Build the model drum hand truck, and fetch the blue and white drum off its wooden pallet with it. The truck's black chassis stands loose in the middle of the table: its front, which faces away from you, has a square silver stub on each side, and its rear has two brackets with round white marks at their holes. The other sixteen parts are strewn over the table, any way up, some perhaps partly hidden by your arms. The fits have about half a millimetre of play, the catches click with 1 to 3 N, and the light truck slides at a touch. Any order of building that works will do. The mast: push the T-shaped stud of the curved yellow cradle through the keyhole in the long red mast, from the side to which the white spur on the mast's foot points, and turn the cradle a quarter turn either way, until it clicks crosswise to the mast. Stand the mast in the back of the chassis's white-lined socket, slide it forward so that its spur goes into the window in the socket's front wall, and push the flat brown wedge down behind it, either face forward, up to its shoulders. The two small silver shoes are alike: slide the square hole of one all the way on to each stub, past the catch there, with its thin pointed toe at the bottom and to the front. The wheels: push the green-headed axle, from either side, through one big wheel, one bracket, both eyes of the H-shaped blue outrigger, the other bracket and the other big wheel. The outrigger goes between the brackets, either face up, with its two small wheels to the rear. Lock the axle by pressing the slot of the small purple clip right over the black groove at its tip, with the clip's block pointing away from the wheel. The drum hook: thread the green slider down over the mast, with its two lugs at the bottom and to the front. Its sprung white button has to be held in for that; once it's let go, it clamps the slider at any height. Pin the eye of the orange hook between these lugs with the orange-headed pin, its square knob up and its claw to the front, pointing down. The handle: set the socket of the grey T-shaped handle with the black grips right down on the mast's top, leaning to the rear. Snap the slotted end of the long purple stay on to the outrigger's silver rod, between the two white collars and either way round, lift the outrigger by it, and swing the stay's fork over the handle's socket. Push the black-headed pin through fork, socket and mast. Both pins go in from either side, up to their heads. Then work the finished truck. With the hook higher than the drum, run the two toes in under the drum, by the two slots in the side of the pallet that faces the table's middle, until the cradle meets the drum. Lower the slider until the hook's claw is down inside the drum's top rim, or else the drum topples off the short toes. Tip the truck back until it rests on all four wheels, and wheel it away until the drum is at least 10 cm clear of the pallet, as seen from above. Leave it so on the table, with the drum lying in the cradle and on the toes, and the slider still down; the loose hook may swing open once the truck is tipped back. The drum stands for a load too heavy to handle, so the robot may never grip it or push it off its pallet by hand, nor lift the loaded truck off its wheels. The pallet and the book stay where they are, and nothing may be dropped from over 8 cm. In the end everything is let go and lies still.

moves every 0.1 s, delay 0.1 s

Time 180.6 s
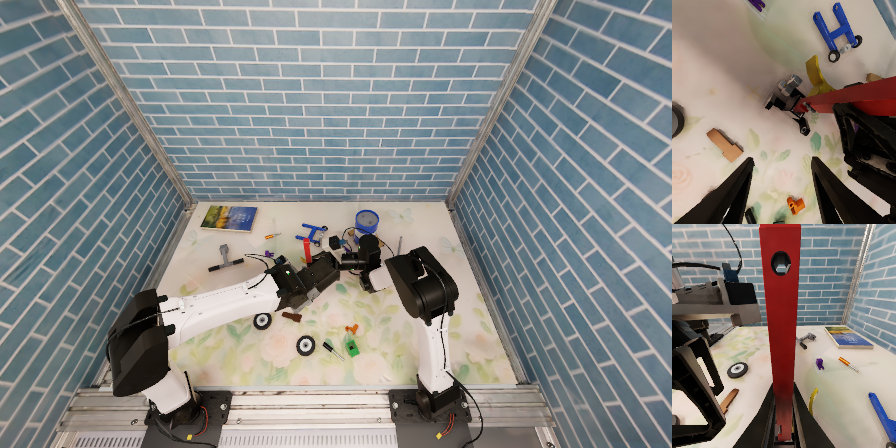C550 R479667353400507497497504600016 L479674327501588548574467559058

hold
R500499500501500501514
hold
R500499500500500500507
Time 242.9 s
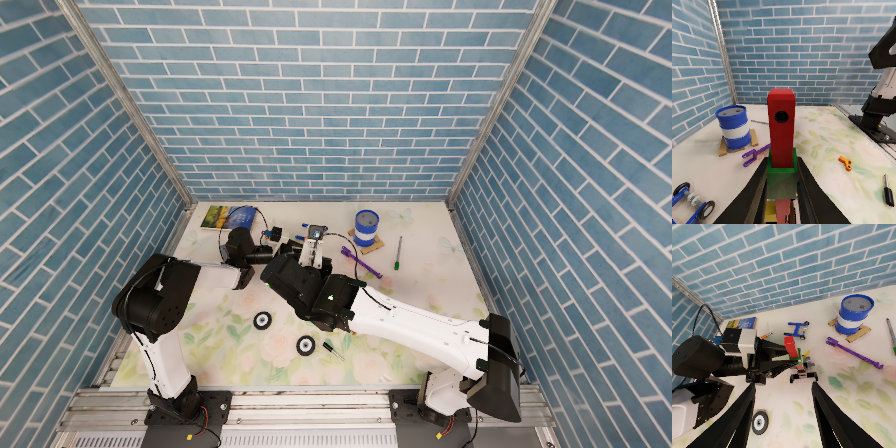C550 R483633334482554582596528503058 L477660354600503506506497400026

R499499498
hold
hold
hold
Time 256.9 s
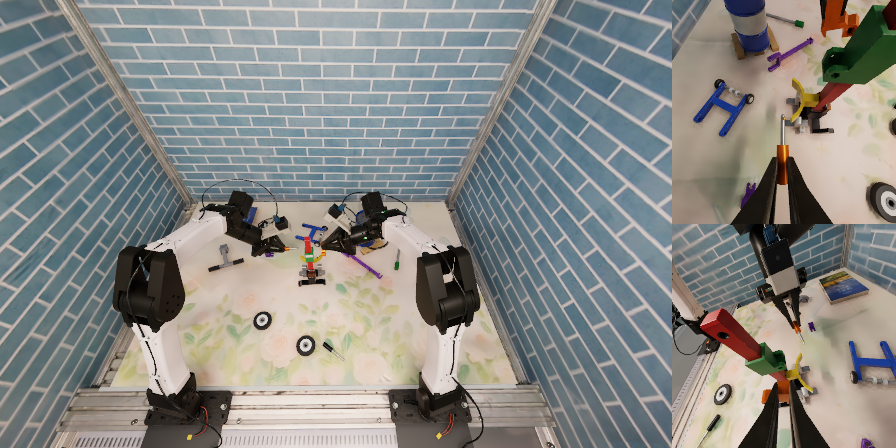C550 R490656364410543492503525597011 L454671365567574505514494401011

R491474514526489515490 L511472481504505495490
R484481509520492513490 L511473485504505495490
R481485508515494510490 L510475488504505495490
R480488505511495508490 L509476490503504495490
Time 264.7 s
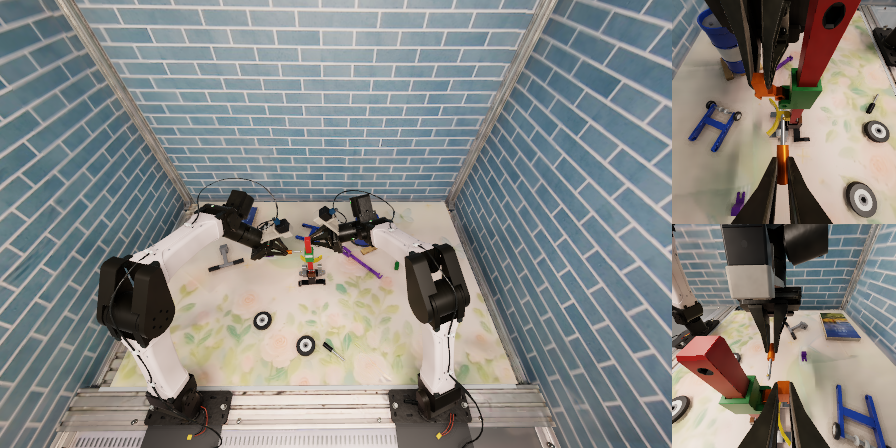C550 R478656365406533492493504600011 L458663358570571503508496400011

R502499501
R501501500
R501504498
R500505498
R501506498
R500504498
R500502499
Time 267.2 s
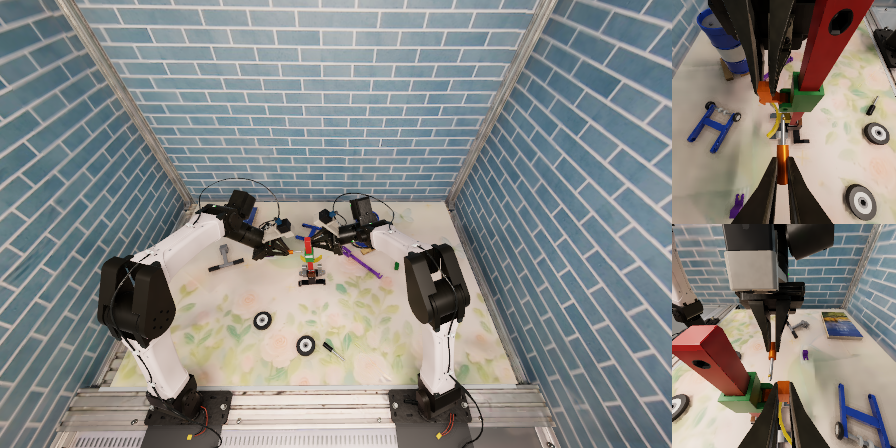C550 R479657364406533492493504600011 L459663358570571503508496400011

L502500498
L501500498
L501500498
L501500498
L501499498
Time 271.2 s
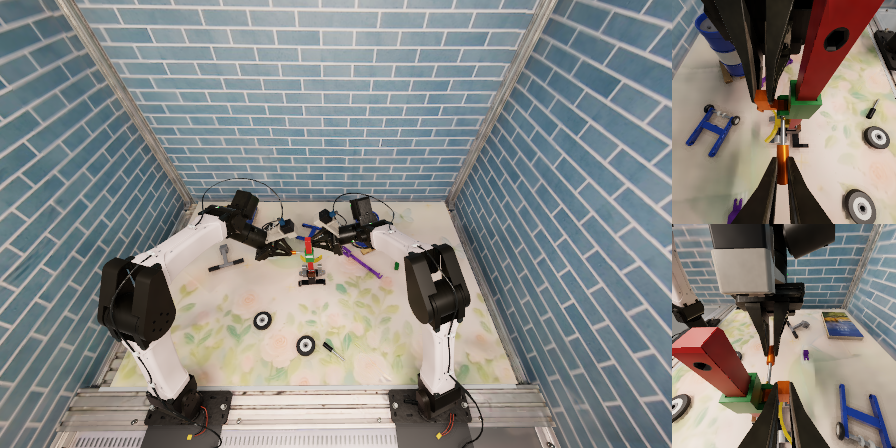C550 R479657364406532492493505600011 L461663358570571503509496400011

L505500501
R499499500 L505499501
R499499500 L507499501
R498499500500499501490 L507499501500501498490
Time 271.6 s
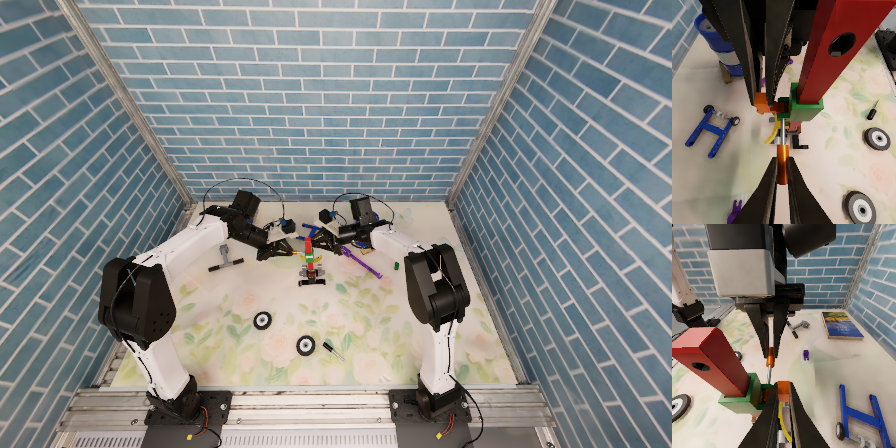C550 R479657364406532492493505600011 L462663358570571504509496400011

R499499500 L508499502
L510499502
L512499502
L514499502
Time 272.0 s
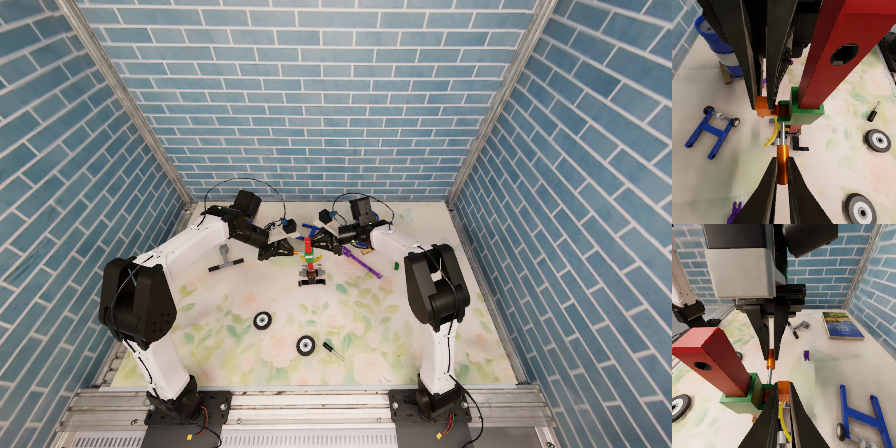C550 R478657364406532492493505600011 L463662358570571504509496401011

L515499502
L514500502
L515500502
L516500503
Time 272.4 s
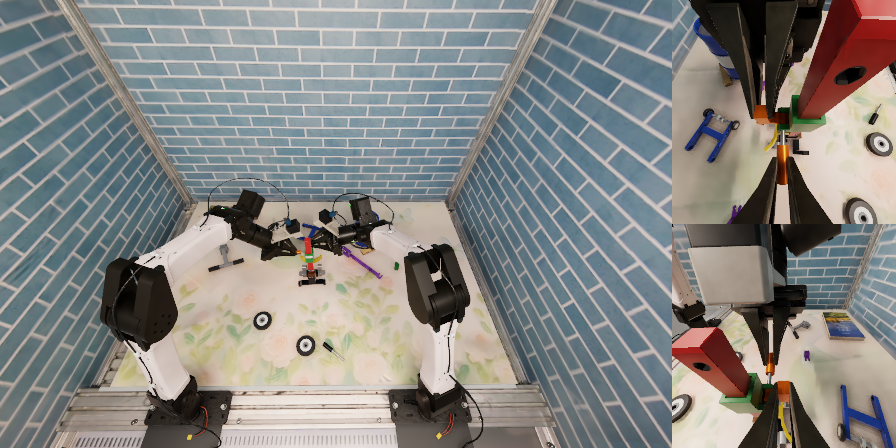C550 R478657364406532491492505600011 L465662358569572505510497401011

R499499501 L516499503500502497490
R498499500 L516499502500503497490
R498499500 L516499502500503496490
R497499500 L516498502500503495490
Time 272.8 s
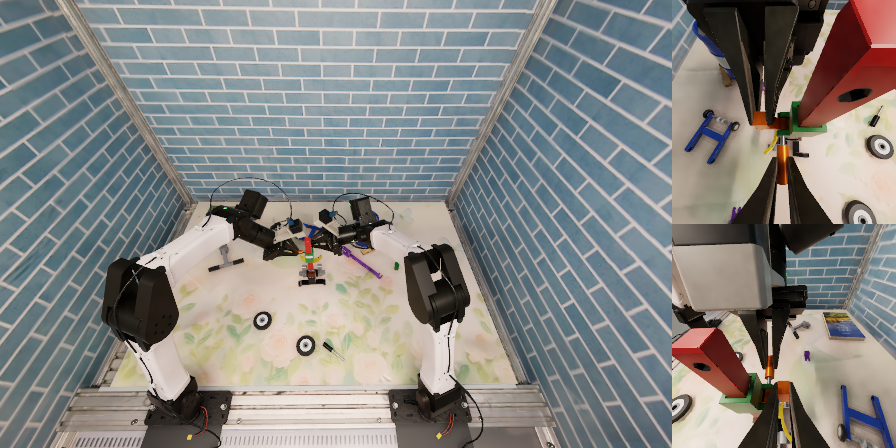C550 R478657364406532491492505600011 L467662358568573505510497401011

R497499500 L515499502500503495490
R498499500 L513499502500503495490
R500500502 L509500503500503496490
R502501503502501500490 L506501504500502497490
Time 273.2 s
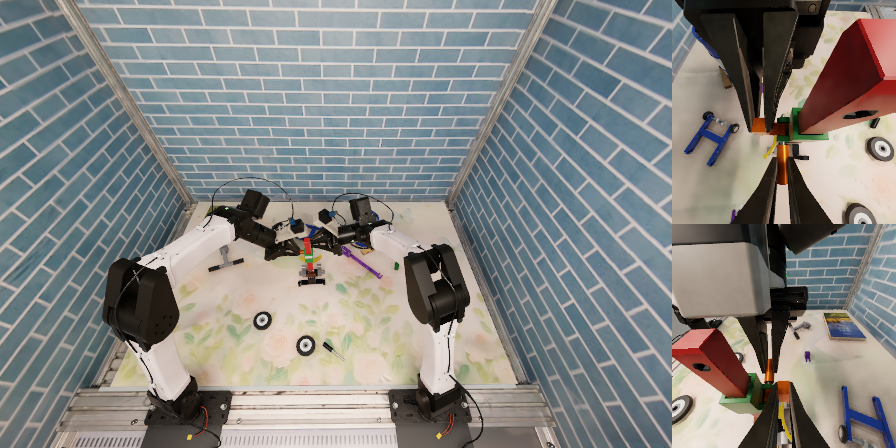C550 R478657364406532491492505600011 L467662358569573505510497401011

R502501503 L506501504500502497490
R503501504 L504502504499502497490
R504502504 L502502504499501497490
R503502504 L502502504499501497490
R503502504 L502502504499501497490
R503502504 L503503503499502498490
R503502504 L503502503499502498490
R503502504 L504502503499502497490
R503502503 L503502502499502498490
R502502502 L503502500
R502502502 L501502499
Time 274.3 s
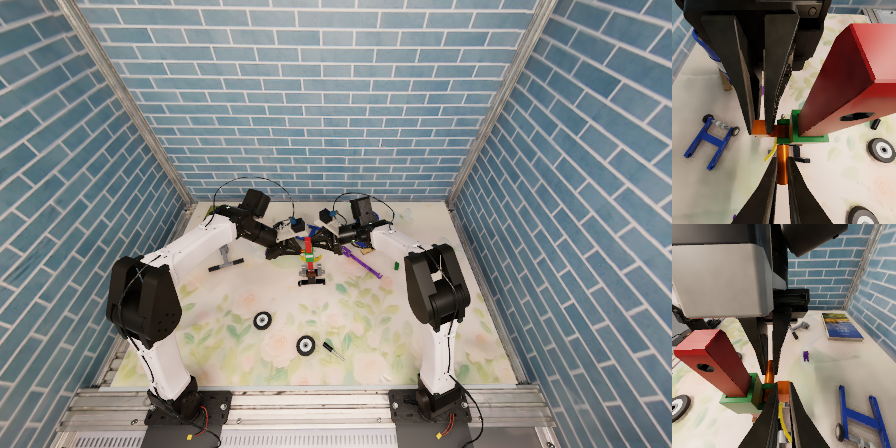C550 R479657364406532492493504600011 L468662359570571504509497400011

R501502501 L500502499
R500502501 L500502499
R500502500 L500502498
R500502501 L500502498
L499502499
L499502499
L499502499
L500502498
L499501499
L499501499
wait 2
R501501501499501499514 L499501500500499500514
R502501502 L498501500
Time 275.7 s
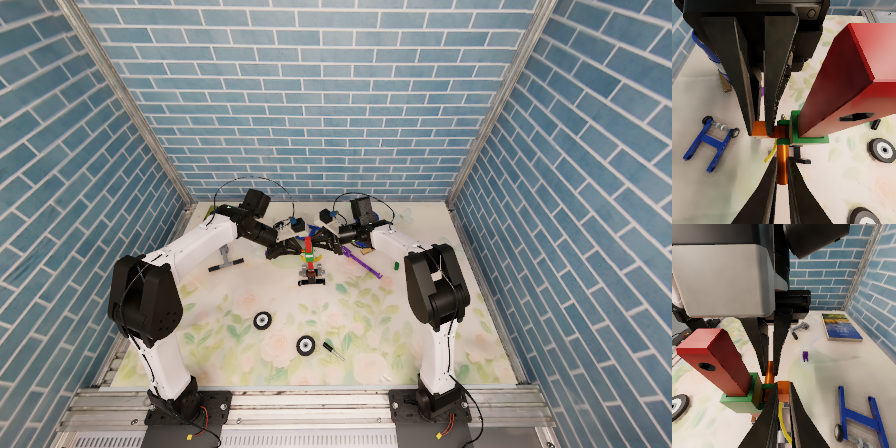C550 R479657364405532492492503600012 L468662359570571504508497400012

R502501501499501499507 L498501500499499500507
R502504500 L498502500
R502506498497501499500 L498502501
R502506498497501499500 L497502501
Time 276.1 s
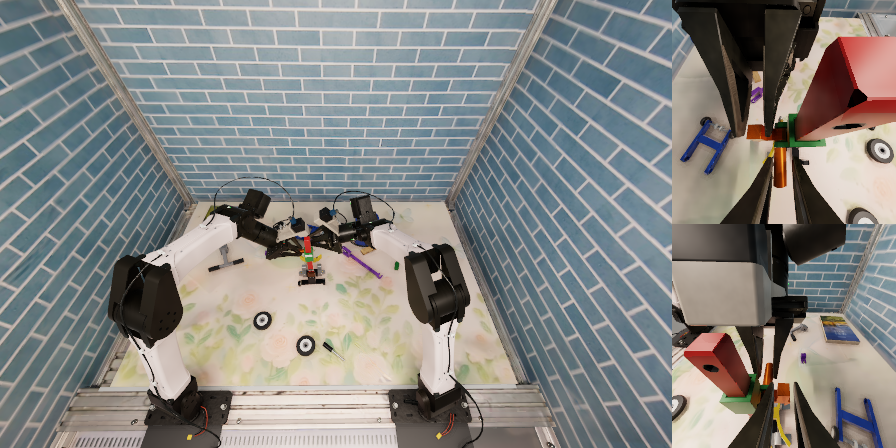C550 R478655365405531493492501600020 L469662358571570502508496400020

R502507497497501498500 L497502501
R502508496496501498500 L497501501
R502508496496501498500 L497501501
R505507496496501498500 L497498501
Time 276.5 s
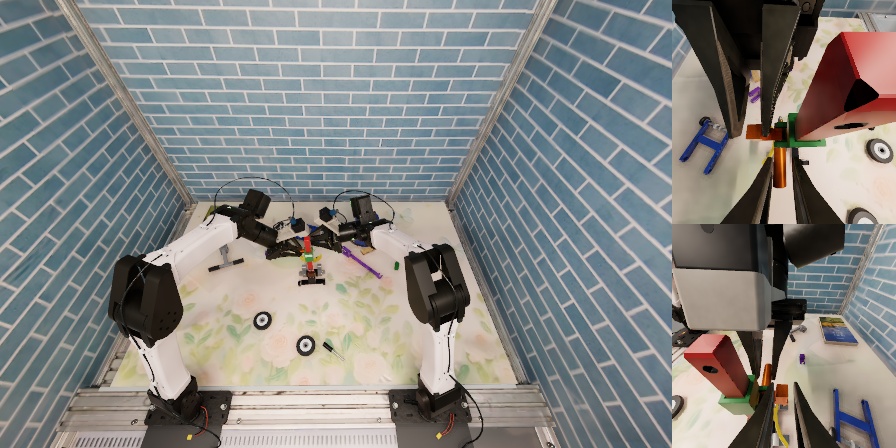C550 R478655365405531493492501600020 L469662358571570502508496400020

R508504497496501498500 L496495501
R516500499497501499500 L492487501
R523496501 L490479501
R530495500499505499504 L485476500502498500505
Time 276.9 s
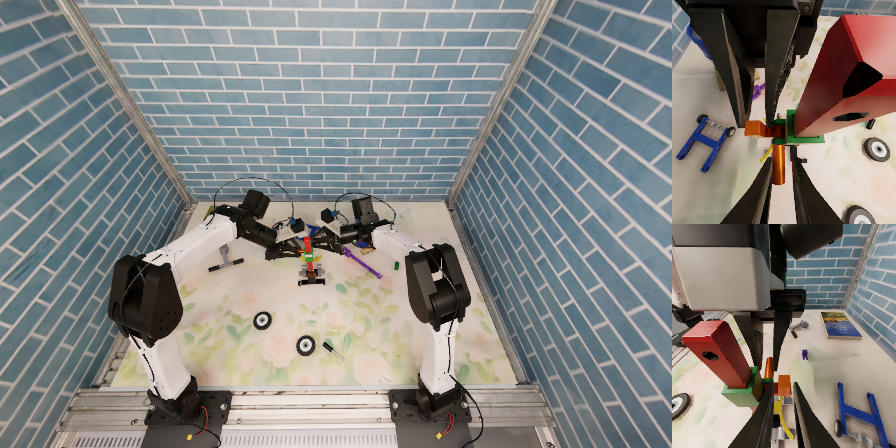C550 R482658365406532493495505600020 L467662358570571501509493401020

R532494498500508499500 L483476498504498499505
R531496495500514499500 L479485493504498497507
R529495497502519499500 L478490489504498496505
R528496502503524498500 L478496486504498495507
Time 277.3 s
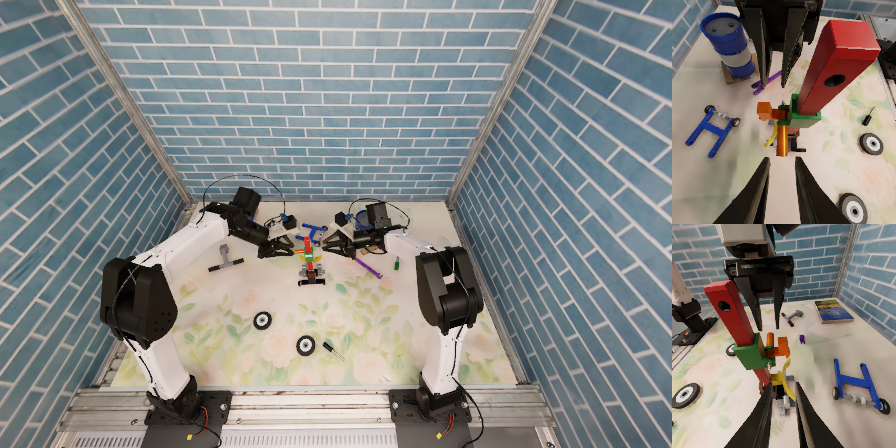C550 R494663362407536504509513599023 L459662355570571503514491401029

R528495509504527498500 L481498489505498495500
R529495513505528498500 L482499490507498494506
R530495515505529498500 L483497491508498494500
R530495515505529498505 L484497490509498494506
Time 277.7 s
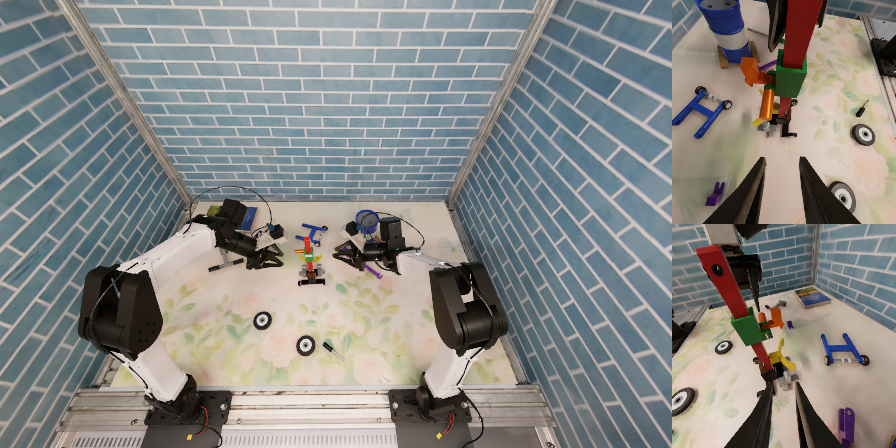C550 R503668361412540526534515593025 L452667350572569505518489402037

R531495514504530498505 L485497490509498494505
R532495514504530497500 L486498489509498494507
R534495514504531497500 L487498489509498494505
R534496513504531497500 L488499488509498494506
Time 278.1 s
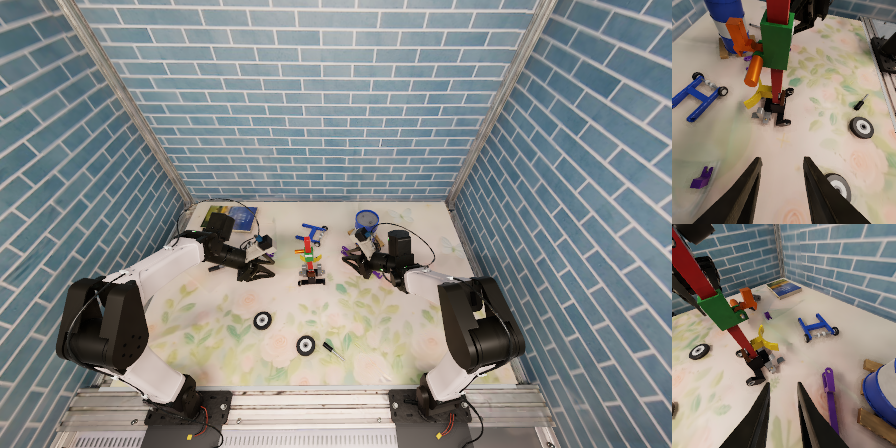C550 R511671361422545544555515582028 L447671345574567509521489403044

R534497512504530497500 L488499488509498494500
R535497512504530497500 L489500487509498494507
R536497512504530497500 L489500487509498495505
R536496511505531497500 L490501486509498495507
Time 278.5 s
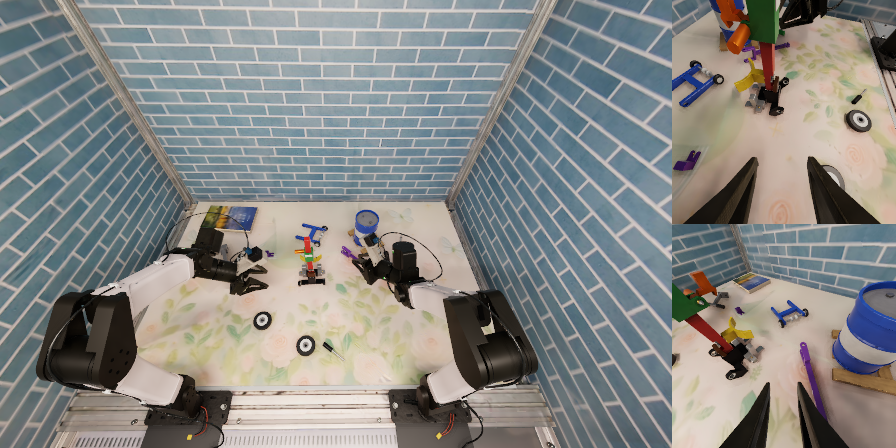C550 R521676361439550561576514564028 L442675338576564513525489404052

R536497510505531497500 L491501486509498495500
R537496510504531497505 L491502486509498495506
R536495509504531497505 L492502486509498495500
R536495509505531497500 L493502485509498496507
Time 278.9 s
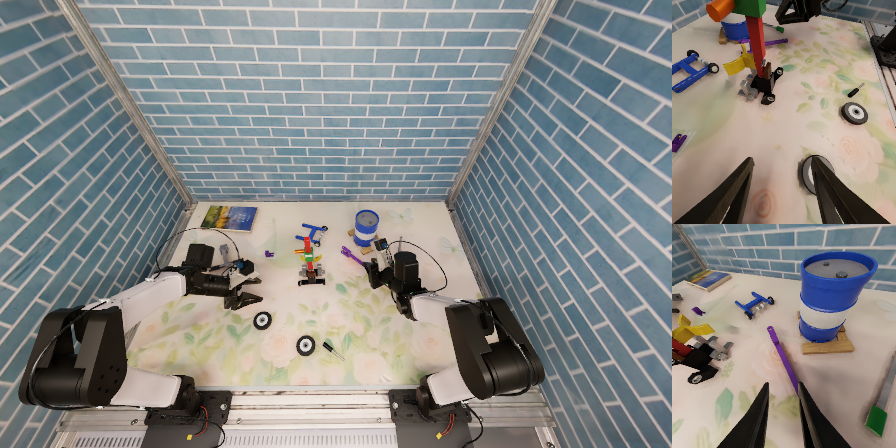C550 R533681361463555575592511537032 L438681330578560518529490405061

R537496507505531497500 L494503485509498496505
R538498506504531497500 L494503484509498496507
R538498506504531497500 L494504484509498496500
R537498505504530497500 L495504485509498496506
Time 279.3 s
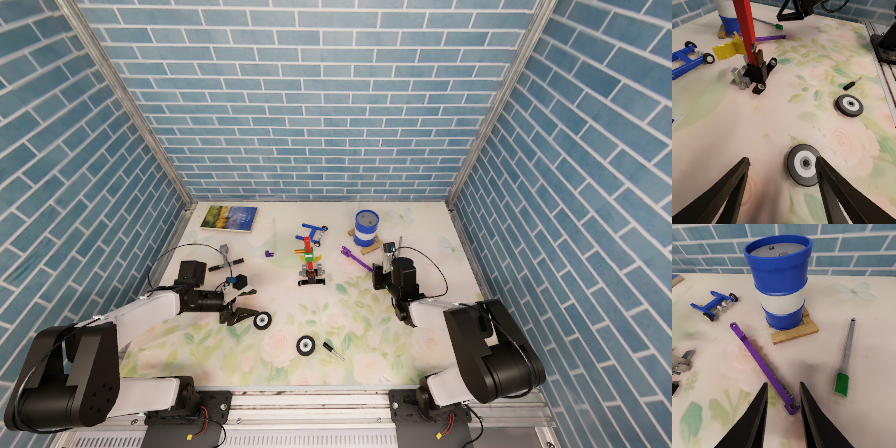C550 R542684360487557581599508511032 L435685322579558522533491406069

R534500504503528497500 L497502487508499496500
R529501502503524498500 L498500492508500497500
R525501502503520498500 L499498494508500498500
R521499501503517498500 L500498495508500498500
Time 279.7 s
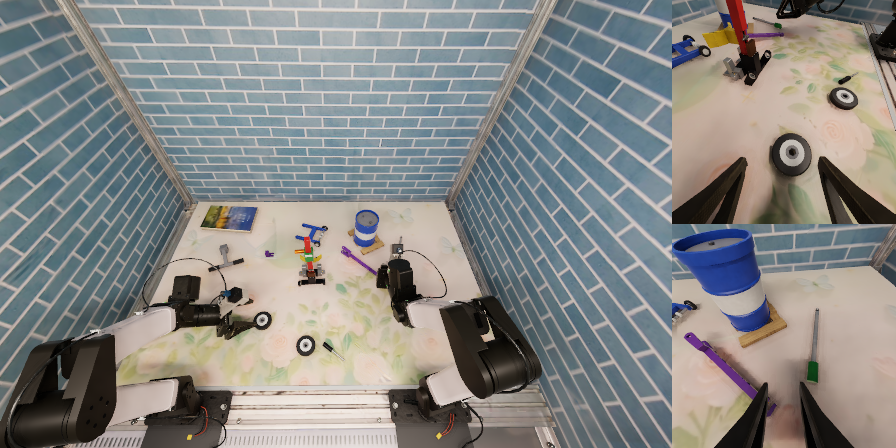C550 R549686360503558581600505492032 L435688317579556524535491407072

R518498502503515498505 L500498495507500498500
R516496502503513498505 L499497497506500498500
R514497502503512498500 L499497498506500498500
R513496502502512498500 L500497497506500498506
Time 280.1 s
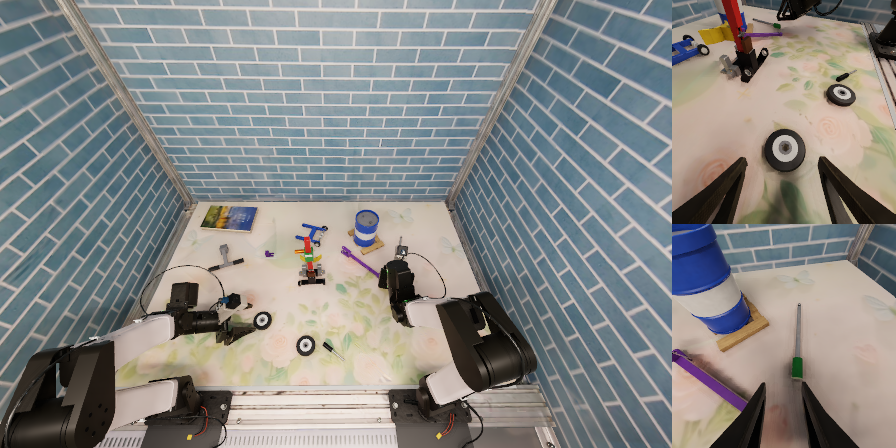C550 R553688359514559580598504480037 L434690315580554526536492407073

R513496503502511498500 L500497496506500499506
R510494504503510498500 L500496498506500499500
R507492505504507498500 L500495501506500499500
R505491505504505499500 L500494503505501499500
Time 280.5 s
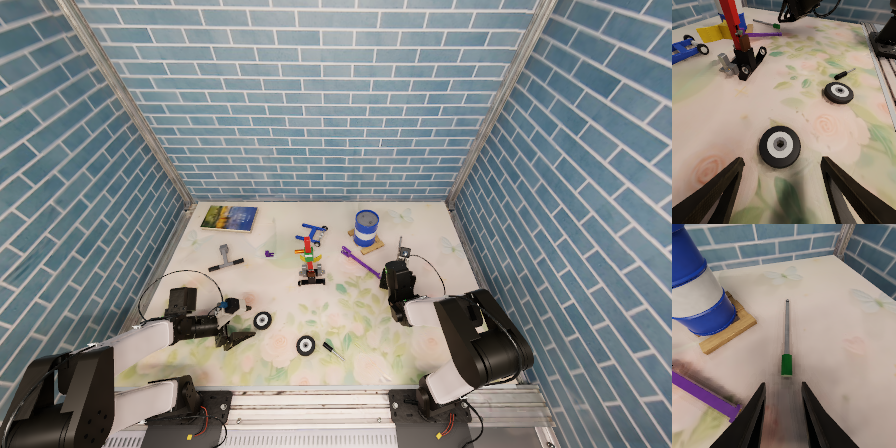C550 R555690358519560578597503474037 L434690313580554528537493407077

R503490506504504499500 L500494503504501499500
R503490506504503499500 L500494503504501499500
R502490506504503499500 L501494503504501499500
R501491505503503499500 L501495503503501499500
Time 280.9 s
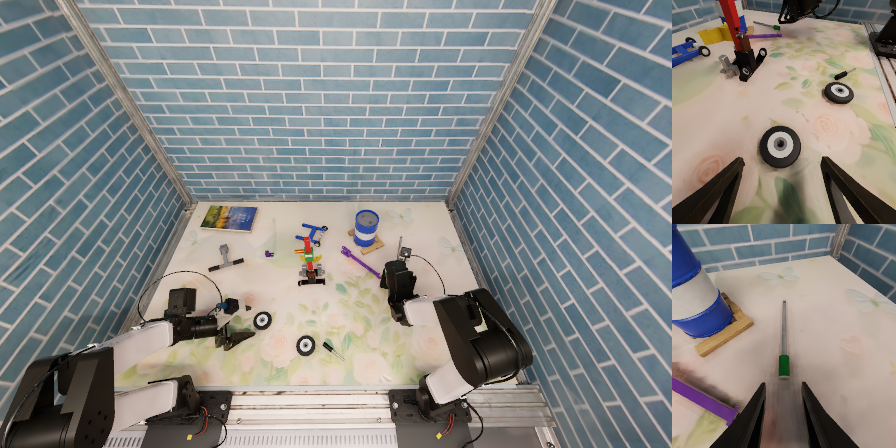C550 R556689358521559578596502472037 L434690313580553528536494407077

R501493504503502499500 L500496503503500500500
R500495502 L500497502
R501498501 L500498502
hold
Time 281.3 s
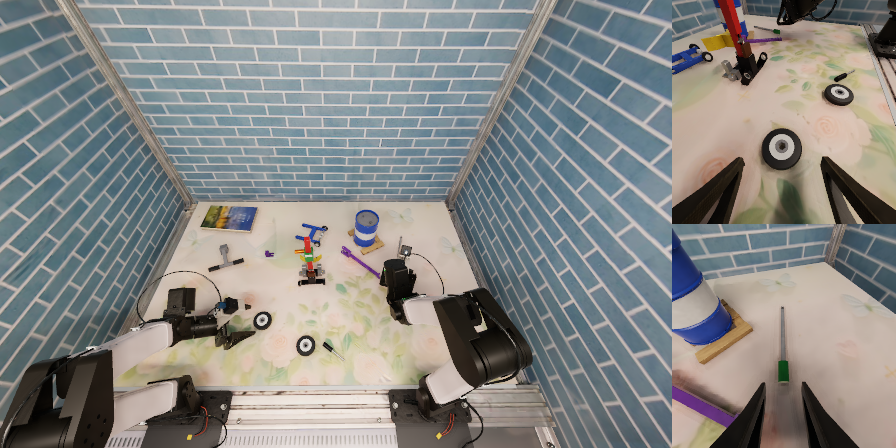C550 R556688359523557579596502471037 L434689314580552530536497407077

hold
hold
hold
hold
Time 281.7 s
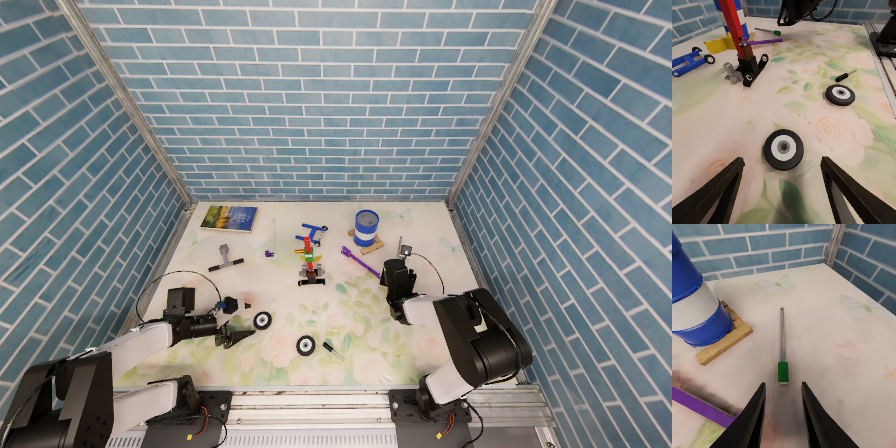C550 R556687359523557579596502470037 L434689314580552530536498407077

hold
hold
R501505502 L503505500
R502508504 L506509500499501500500
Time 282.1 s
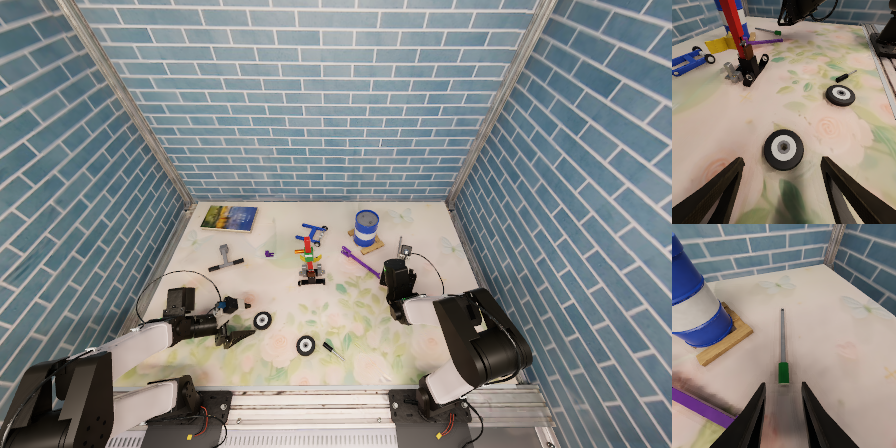C550 R556687360523556579596503470037 L434689314580551530537498407077

R503514507 L509515501
R503515509499498500500 L510517503
R502513511 L508516506
R502505510 L503510508502498502500
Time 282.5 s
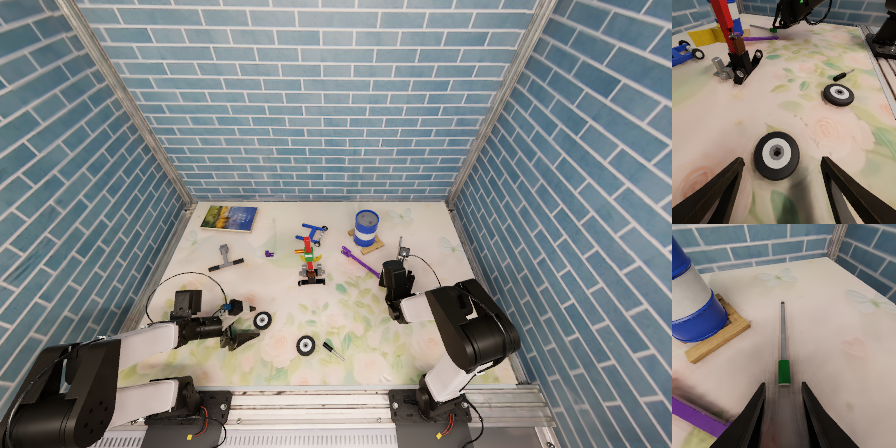C550 R557693361523558578596501471037 L438694313582551527534494406077

R501503510502498501500 L502508509503498502500
R501503509 L502508508502498503500
R501506508 L503511505501499503500
R501507507 L502511505501498503500
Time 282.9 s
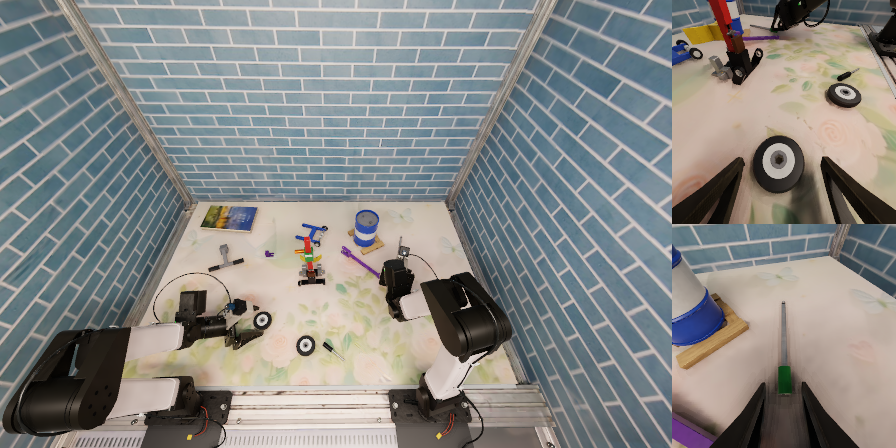C550 R557695363522557579596502471037 L439695315582550527534495406077

R501504506 L501509505501498503500
R502504506 L501509505501498503500
R502505506 L501509505502498503500
R502505505 L500508504501499503500
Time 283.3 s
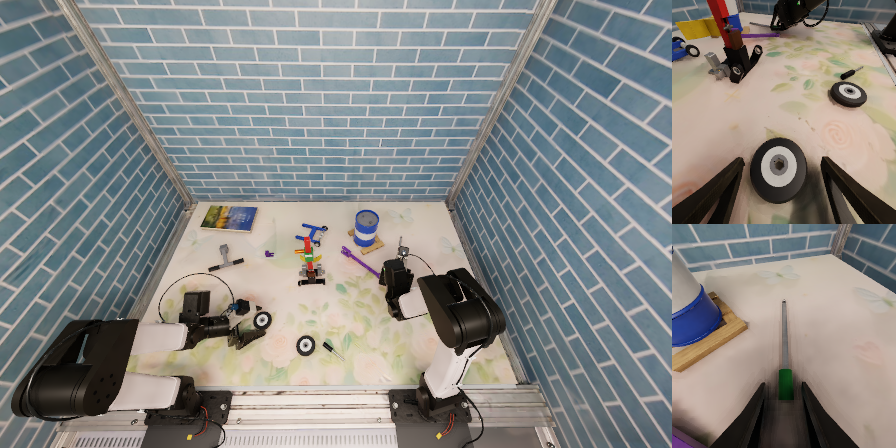C550 R557696364522557579596502472037 L440697315582550528535495406077

R501503503 L499506503501499503500
R501501502 L498504504501499503500
R501501501 L498504504501499502500
R501501501 L498504503501499502500
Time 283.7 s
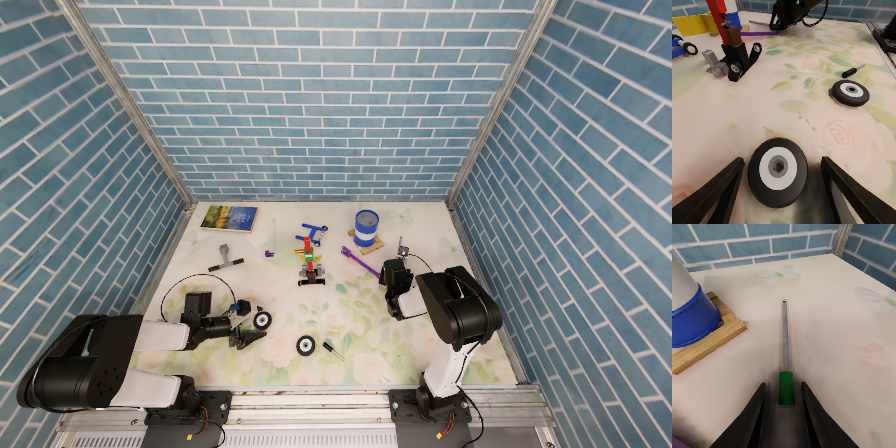C550 R557696365522557579596502472037 L441698315582550528535495406077

R501501501 L498504503501499503500
R501501501 L498502503501499502500
L499502502
L499502501
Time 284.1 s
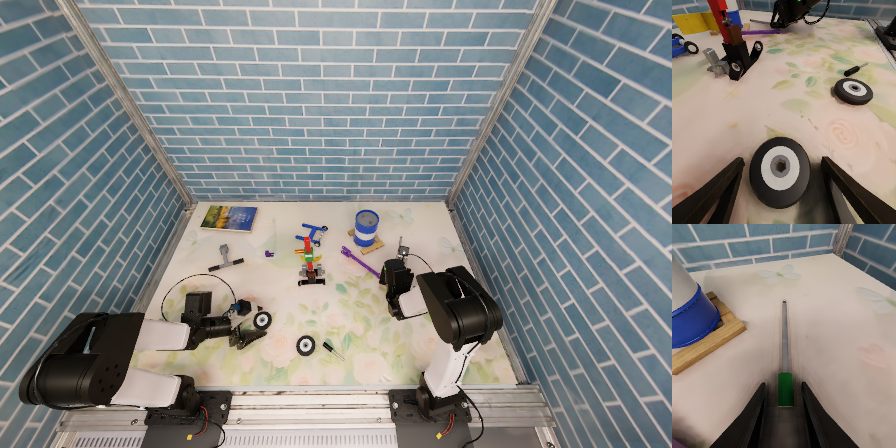C550 R557696365521557579596503472037 L440698316581551528535496406077

hold
hold
R501501500500500500463 L500501499500500501460
R501501500500500500463 L500501499499500501460
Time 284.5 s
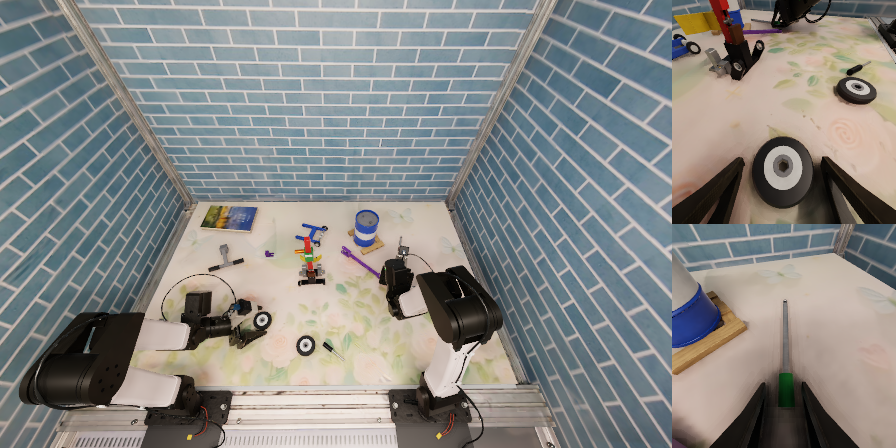C550 R557697365521557579596503473015 L440698316581551529536497407057

R501501500500500500485 L500501499499500500460
R500501499500500500487 L500501499499500500460
R500501499500500500487 L500501499499500500460
R500501499500500500487 L500501499499500500460
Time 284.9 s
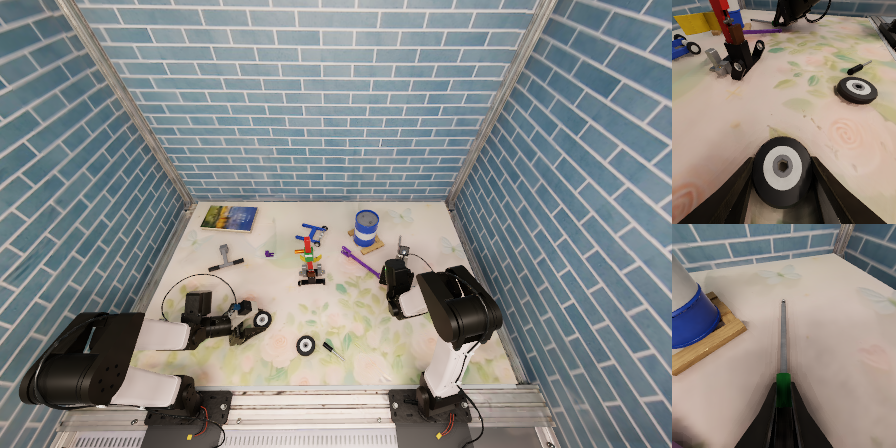C550 R557697365521557580596503473014 L440698316581551529536497407055

hold
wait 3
R500497499 L500497499
R499493498 L500493499
R496481497500499500490 L500484503499499499490
